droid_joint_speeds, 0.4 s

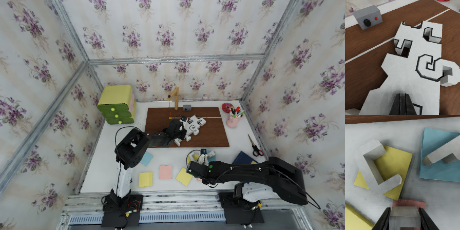R joints 66 79 34 -34 27 68, 161 -123 33, 50 -1 -87, -6 -100 -2, 36. L joints -39 120 67 17 -3 -1, 424 -39 54, 65 -49 -57, -60 -80 0, 6. Camera -124 35 866, 64 0 -77, -2 -100 -2

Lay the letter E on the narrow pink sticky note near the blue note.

[0.02, 0.00, -0.01, 0.03, 0.02, 0.02, 0.39, 0.00, 0.00, 0.00, 0.00, 0.00, 0.00, 0.93]
